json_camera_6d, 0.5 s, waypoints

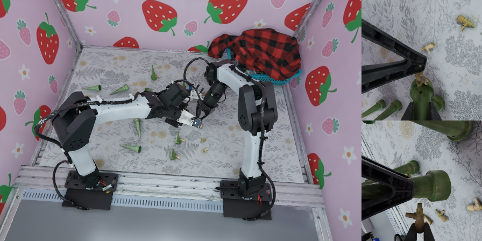R 74 -5 897, -46 77 44, 47 -21 86, 7. L 22 -15 900, 47 16 87, -41 91 6, 16. Camera 876, 2 -49 -87
{"right": {"position": [0.074, -0.005, 0.897], "rotation": [-0.754, -0.602, 0.263, 0.468, -0.211, 0.858], "gripper": 0.007}, "left": {"position": [0.022, -0.015, 0.900], "rotation": [0.781, 0.381, -0.495, -0.408, 0.911, 0.059], "gripper": 0.016}}

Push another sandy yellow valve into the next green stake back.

{"right": {"position": [0.069, -0.006, 0.900], "rotation": [-0.777, -0.571, 0.265, 0.463, -0.231, 0.856], "gripper": 0.000}, "left": {"position": [0.021, -0.014, 0.901], "rotation": [0.785, 0.377, -0.492, -0.407, 0.912, 0.050], "gripper": 0.000}}
